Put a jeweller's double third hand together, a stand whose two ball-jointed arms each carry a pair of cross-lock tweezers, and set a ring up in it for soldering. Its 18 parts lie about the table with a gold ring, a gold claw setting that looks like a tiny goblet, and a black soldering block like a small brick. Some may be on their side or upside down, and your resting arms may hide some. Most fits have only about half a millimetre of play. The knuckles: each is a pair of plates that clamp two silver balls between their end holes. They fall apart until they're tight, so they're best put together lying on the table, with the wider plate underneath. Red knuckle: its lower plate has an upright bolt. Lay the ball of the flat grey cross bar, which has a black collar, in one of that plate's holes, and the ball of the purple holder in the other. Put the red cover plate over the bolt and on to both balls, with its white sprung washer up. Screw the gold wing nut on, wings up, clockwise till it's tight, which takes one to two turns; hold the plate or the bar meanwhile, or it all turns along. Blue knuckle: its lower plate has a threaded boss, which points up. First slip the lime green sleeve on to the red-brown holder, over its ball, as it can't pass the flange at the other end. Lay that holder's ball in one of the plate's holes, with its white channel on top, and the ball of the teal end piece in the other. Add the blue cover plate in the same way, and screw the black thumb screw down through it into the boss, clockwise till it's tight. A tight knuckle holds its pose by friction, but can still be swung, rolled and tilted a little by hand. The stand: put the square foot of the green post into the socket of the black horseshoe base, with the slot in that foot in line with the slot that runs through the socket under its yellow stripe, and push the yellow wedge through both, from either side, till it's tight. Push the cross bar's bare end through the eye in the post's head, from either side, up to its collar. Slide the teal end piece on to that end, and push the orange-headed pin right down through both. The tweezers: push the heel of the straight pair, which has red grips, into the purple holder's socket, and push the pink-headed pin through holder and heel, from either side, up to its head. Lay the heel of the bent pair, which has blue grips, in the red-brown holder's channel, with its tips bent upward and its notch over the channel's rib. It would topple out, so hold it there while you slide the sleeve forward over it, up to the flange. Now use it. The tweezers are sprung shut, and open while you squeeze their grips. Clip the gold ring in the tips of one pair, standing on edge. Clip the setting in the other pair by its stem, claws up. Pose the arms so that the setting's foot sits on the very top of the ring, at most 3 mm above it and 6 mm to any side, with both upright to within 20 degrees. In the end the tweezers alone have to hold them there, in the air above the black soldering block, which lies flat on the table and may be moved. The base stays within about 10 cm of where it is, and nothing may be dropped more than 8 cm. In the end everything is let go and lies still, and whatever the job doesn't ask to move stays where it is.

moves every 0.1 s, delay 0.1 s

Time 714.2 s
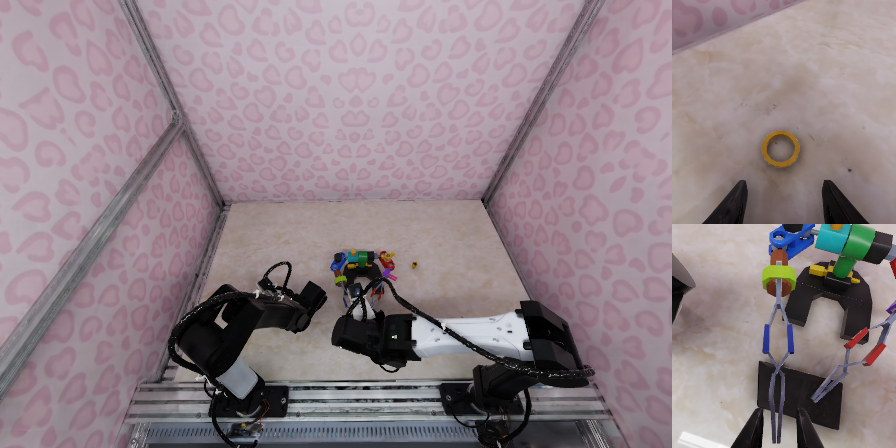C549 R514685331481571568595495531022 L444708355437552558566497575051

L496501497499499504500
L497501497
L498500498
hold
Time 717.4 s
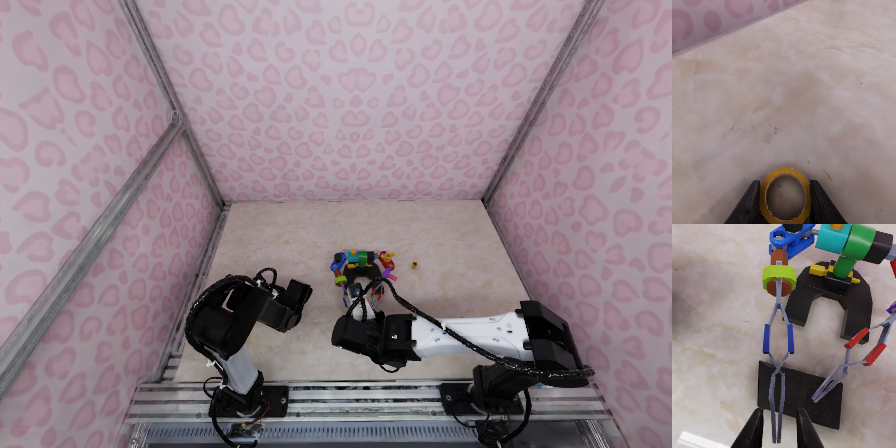C549 R514685331481571568595495531022 L436714361436549558567500574033

L500500499500500500468
L500500499500500500468
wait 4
R505494506495506500500 L505486497499501499490
R509489512490511501500 L510472495
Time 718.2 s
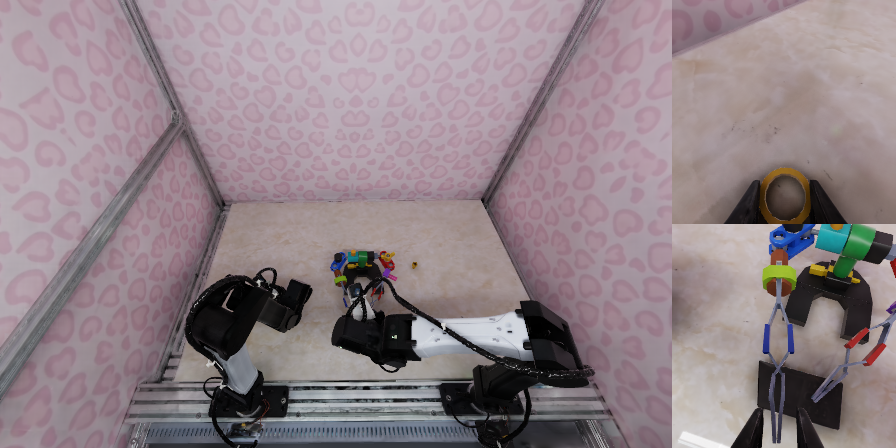C549 R513685331481571568595495531022 L436714361436550558567500574033

R510489511490511501500 L509471496
R515494511490512500500 L519472495500503499490
R517502506488512499500 L525479488497505500490
R516503507487513499500 L533478483496507499490
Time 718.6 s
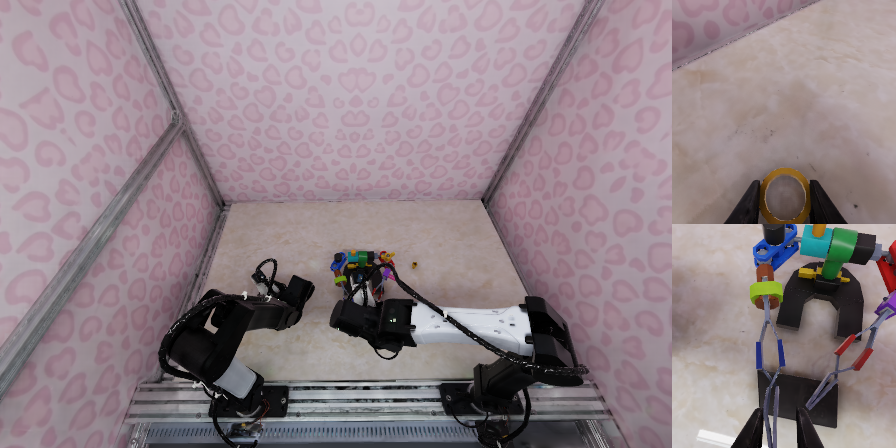C549 R514681335485576564597500522022 L440706359439552560570499571033

R514502506490510499500 L524481488498504499490
R515503506490511500522 L521480486497504501490
R515503506488511500522 L521480482494507504490
R514502508488513500512 L526476481494509504490
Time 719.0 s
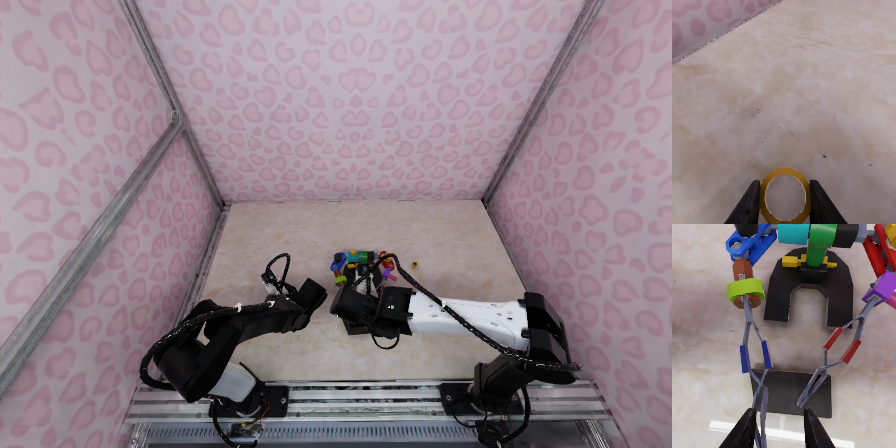C549 R517681337490581557599503512037 L449701355445556563576502565033

R516501511486515501500 L529472480494512506490
R517503509484516501500 L527472478492514509490
R516504505486513500500 L517479482494510508490
R516505506485514500500 L515479483493511510490
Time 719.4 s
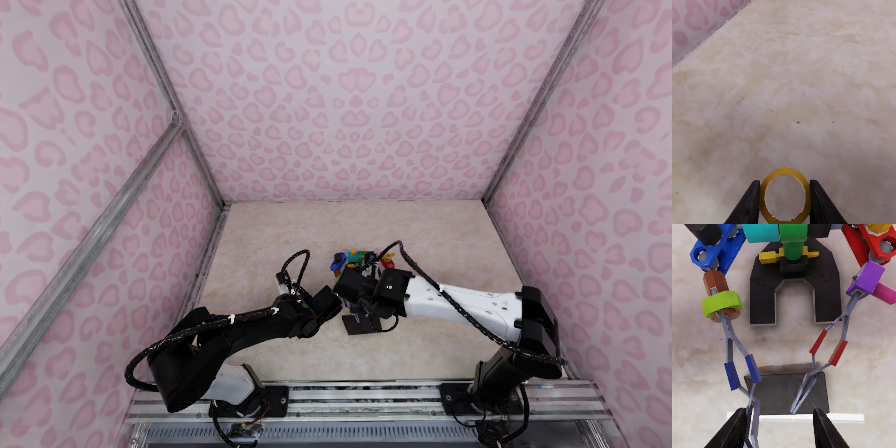C549 R520681342495587548600507497043 L460695349454558567585509551033

R517505506483515500500 L516479482493513512490
R518505509481518501500 L521476482492517513490
R521506510481520501500 L522476482492519514490
R521508507480519501500 L518478483492519516490
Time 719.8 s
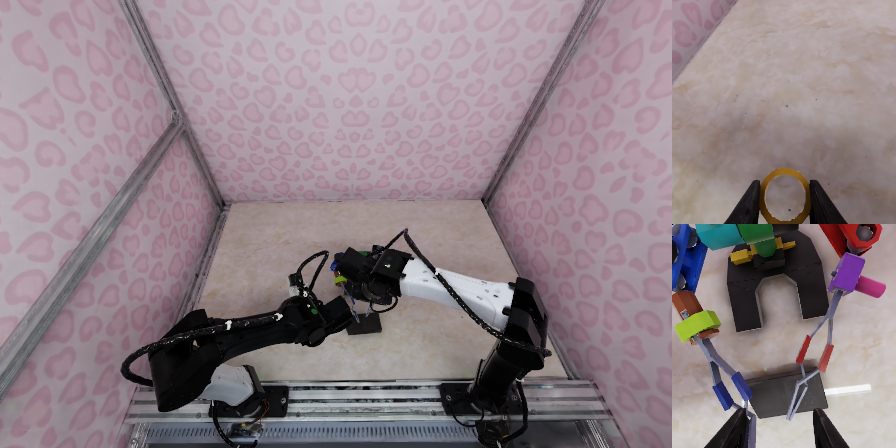C549 R523681347499593536598509481043 L467690343459560568591521536033

R520510505479519501500 L518479484492520517490
R519516505479519501500 L518480485493520518490
R519520505479519501500 L519482486493520519490
R515516499484513501500 L519484487493520519490
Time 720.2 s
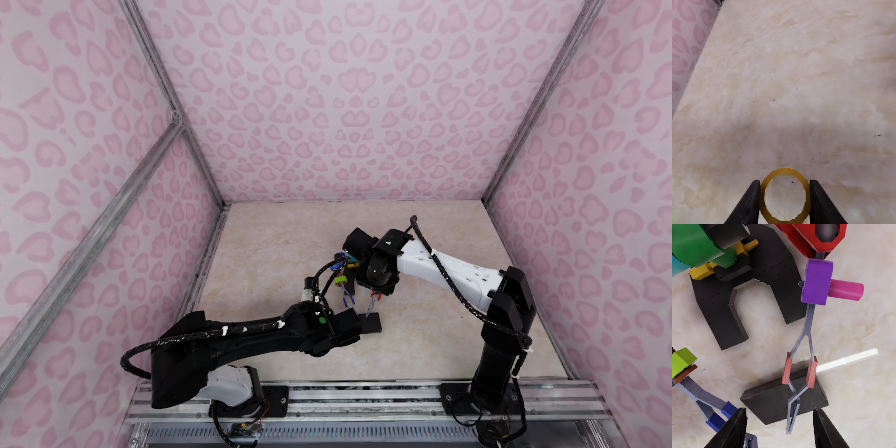C549 R528684352501598520592507461043 L473686337465561571592535515033

R509509494489508500500 L518486487493520520490
R505501492493504500500 L518487487494521521490
R504500492495502499500 L519488488494521521490
R504500493496502499500 L520489488495521521490
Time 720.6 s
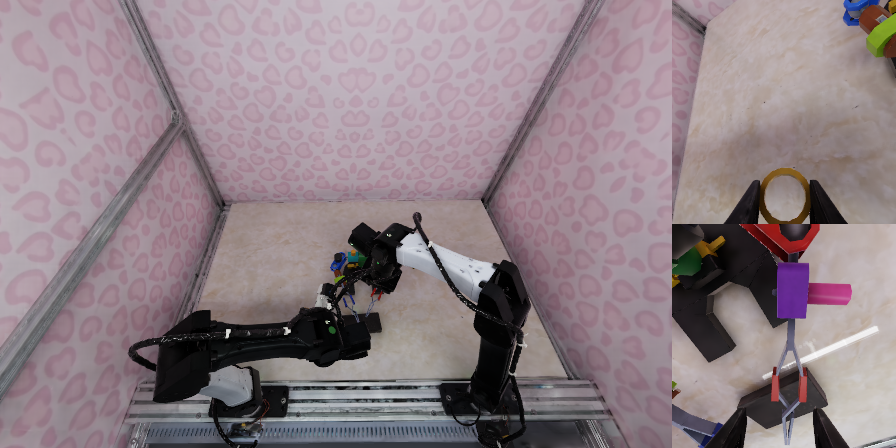C549 R530687353500599511588505453043 L480683332471561573586550493033

R505501494497502498500 L520489489495521521490
R505501495497501498500 L521490489496521521490
R504501497 L521491489496521521490
R503501498 L521493489496520521490
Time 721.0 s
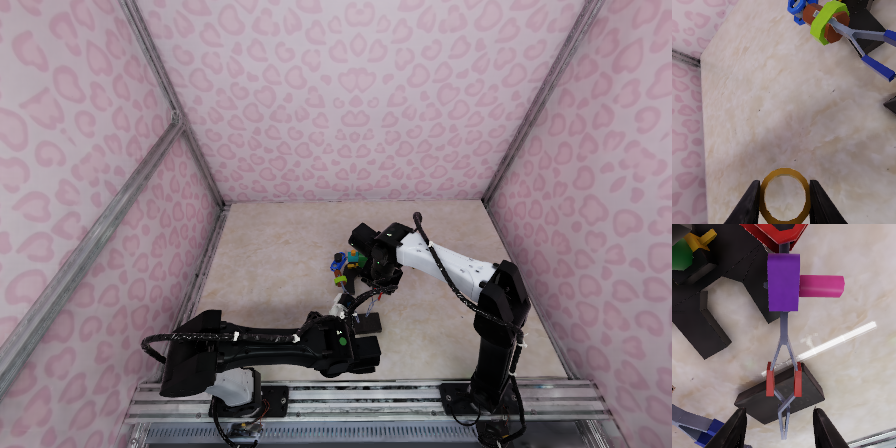C549 R530687352501600508587503452043 L486682328475561575572563472033

L522494489497520521490
L523495490497520522490
L523497490497521522490
L524498491498521522490
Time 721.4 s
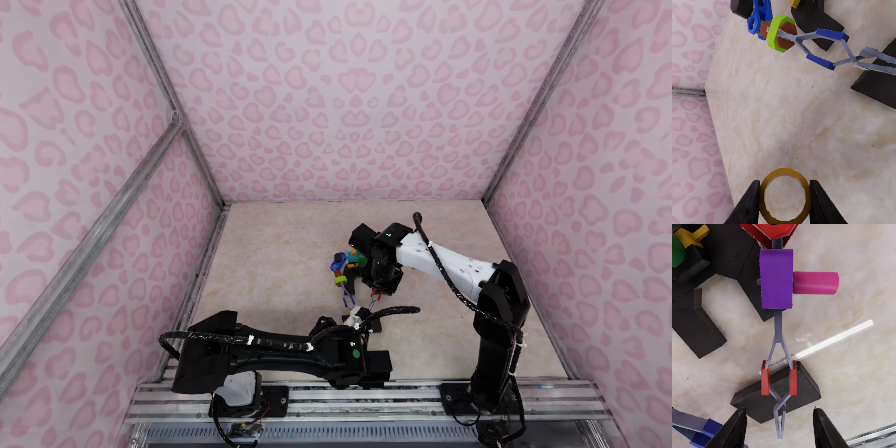C549 R531688351502600507588502452043 L492682324479561577552573456033

L524499491498521522490
L526501491498521522490
L527502491499520522490
L528505493499520522490
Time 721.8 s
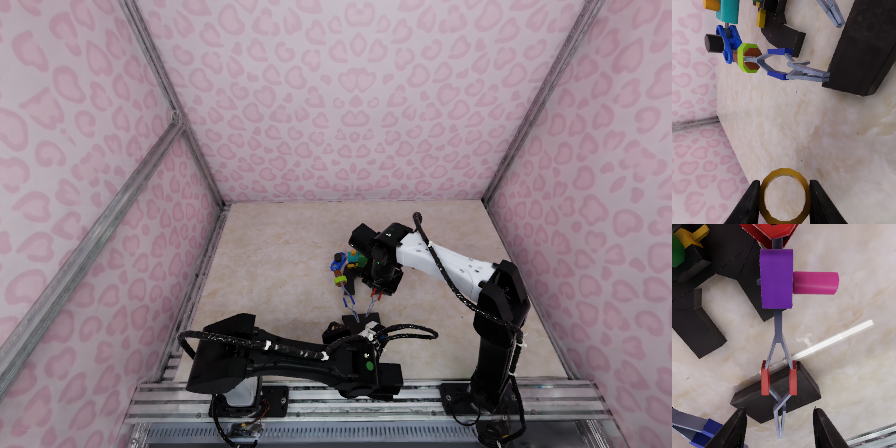C549 R531688351502600507588502452043 L499683320482560578526579445033

L530508494500520522490
L531512497500519522490
L534514499501519522490
L533518506502516520490
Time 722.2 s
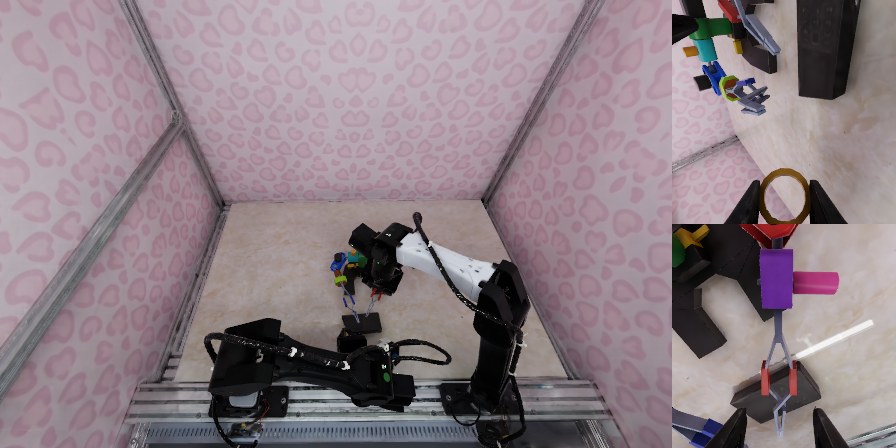C549 R531688351502600507588502452043 L506688318482559578498579439033

L530518510503513517490
L526515513503511514490
L523510513504509510490
L519504516505506507490
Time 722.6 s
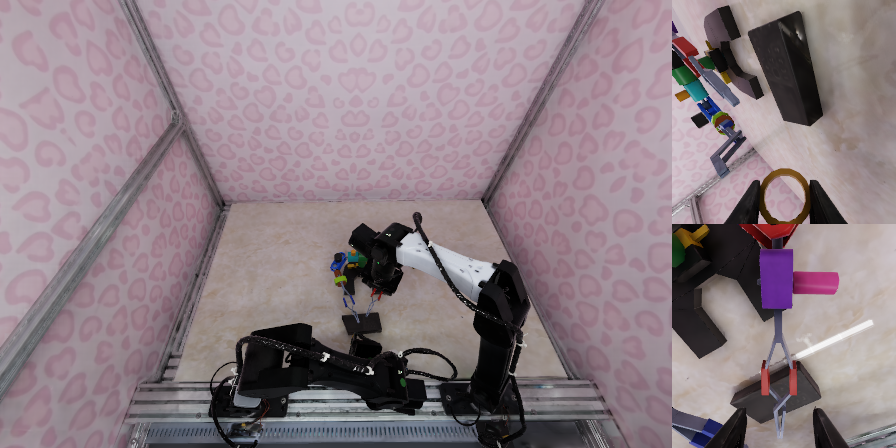C549 R531688351502600507588502452043 L512696319481558579476575439033

L517501516505505505490
L516499515505504503490
L514498514505503502490
L513498514505503502490
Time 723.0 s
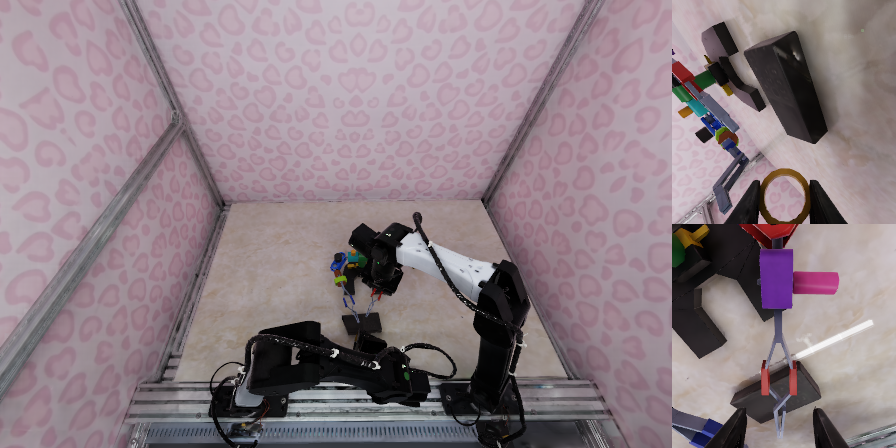C549 R531688351502600507588502452043 L515698322481558580470574439033

L513499513505502502490
L513499513506502502490
L512498511506502502490
L510497509505502501490
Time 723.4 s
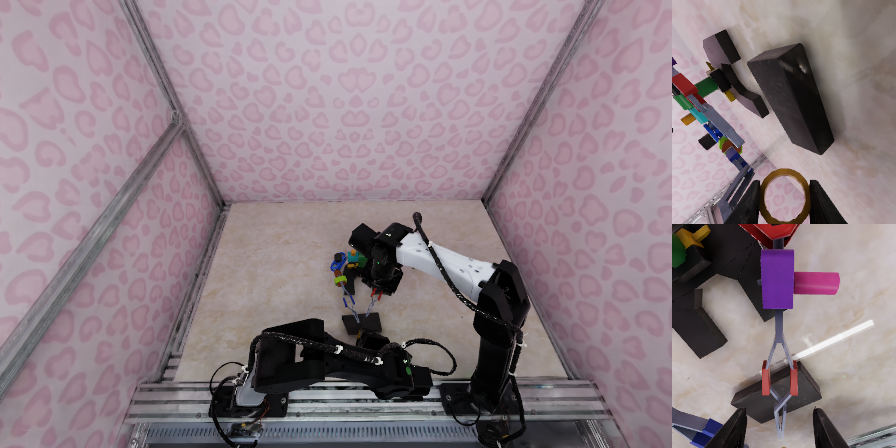C549 R531688352501600507588502452043 L517699324481557580468573440033

L508496508505502501490
L507495507505501500490
L507495506505501500490
L507495506505501500490
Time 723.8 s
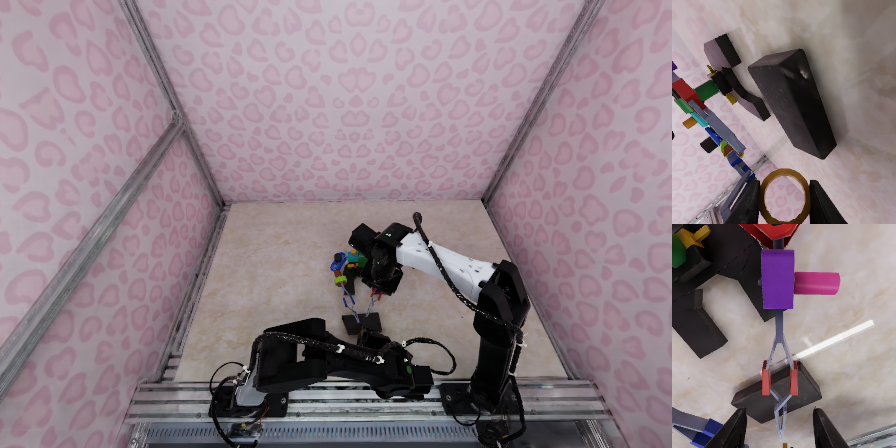C549 R531688352501600507588502452043 L518699325481557580467573440033

L505496505505501500490
L503498504503500501490
L501499502
hold
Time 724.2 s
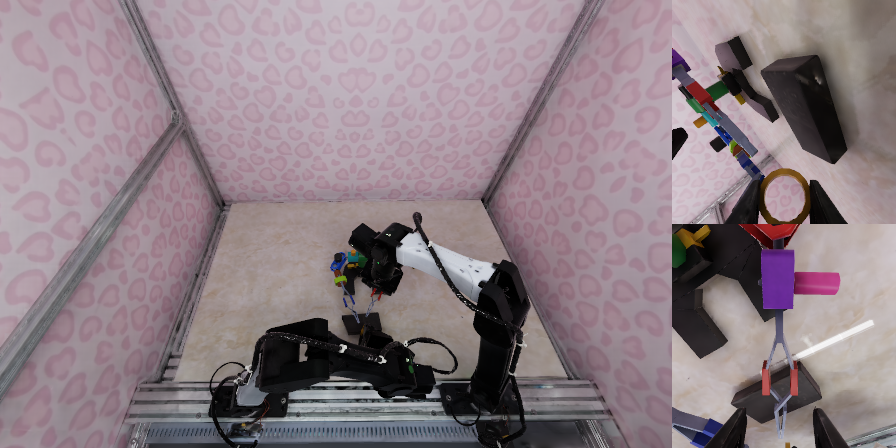C549 R531688352501600507588502452043 L519699326482554582467576443033

hold
L498500499
L498500499
hold
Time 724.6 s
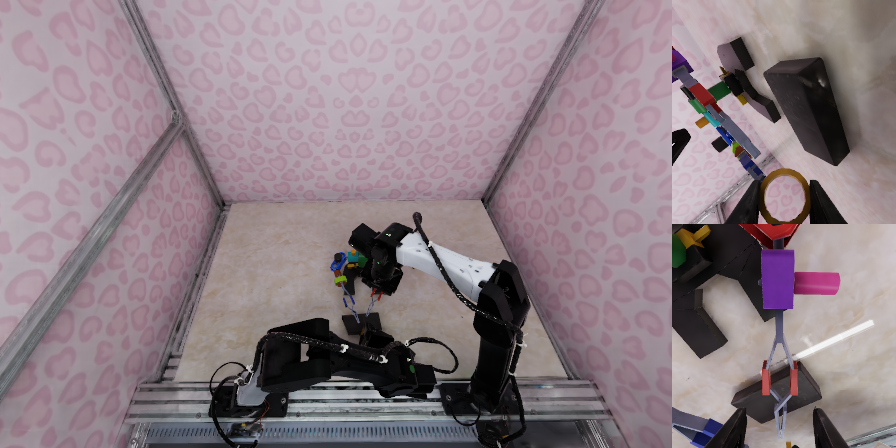C549 R531688352501600507588502452043 L520698326481553583467576444033

hold
hold
hold
hold
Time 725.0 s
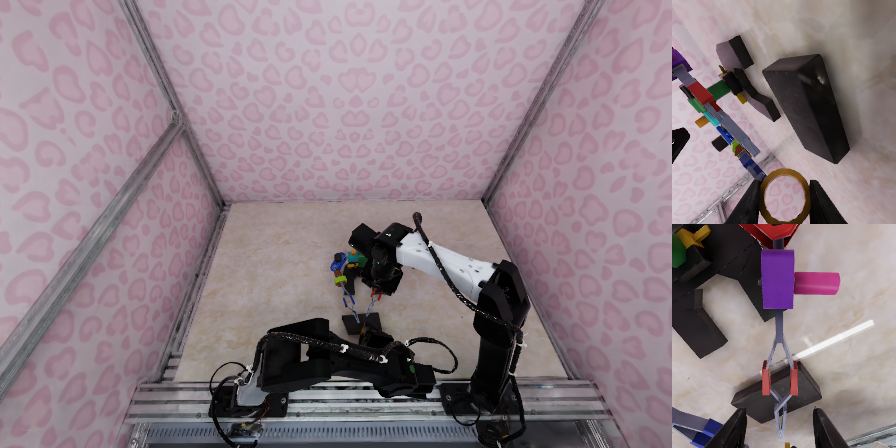C549 R531688352501600507588502452043 L519698326481553583466575444033

R499509500
R499516501500500499500
R499519501
R498518503
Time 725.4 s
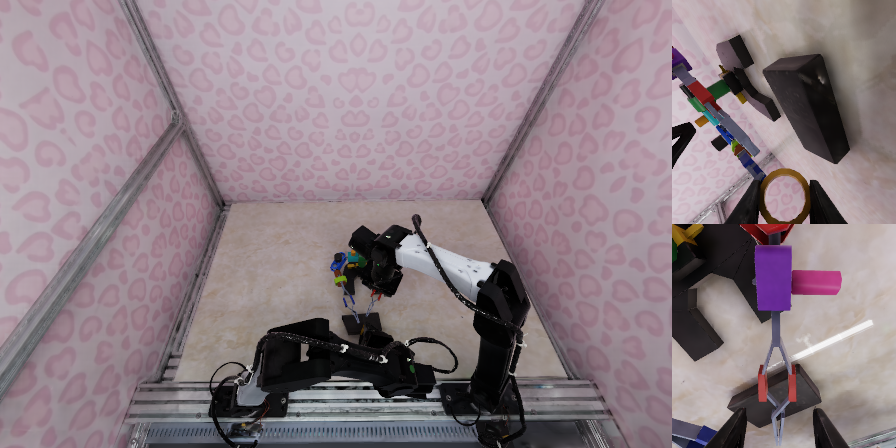C549 R531690351502600507588502452043 L519698326481553583467576444033

R498517504
R498515504
R499514504
R499513504
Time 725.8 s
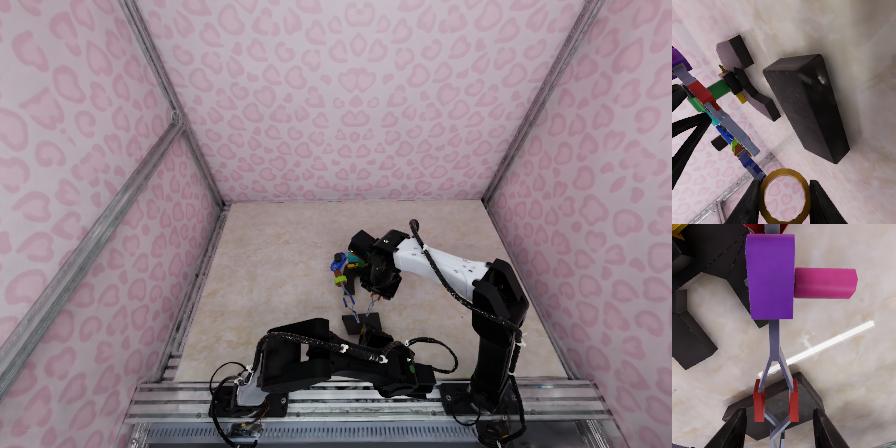C549 R531694351502600507588502452043 L519698326481553583467576444033

R500513503
R500511502
R500509502
R500508502
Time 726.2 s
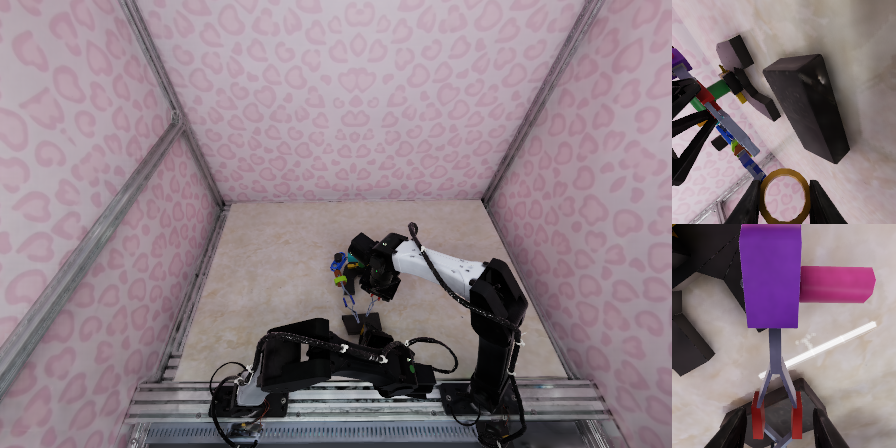C549 R531697352501600507588502452043 L519698326481553583467576444033

R500507502
R500506502
R501505501
R501504501
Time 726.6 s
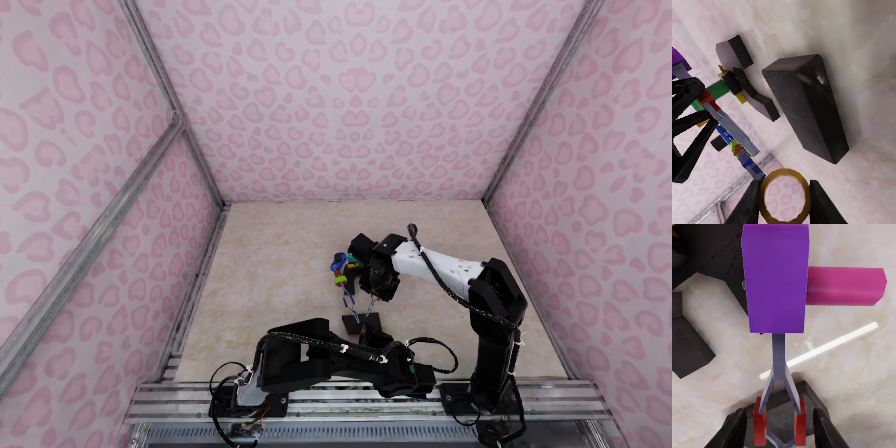C549 R530698352501600508588503452043 L519698326481553582467576444033

R501504501
R501504501
R501503501
R501502501
hold
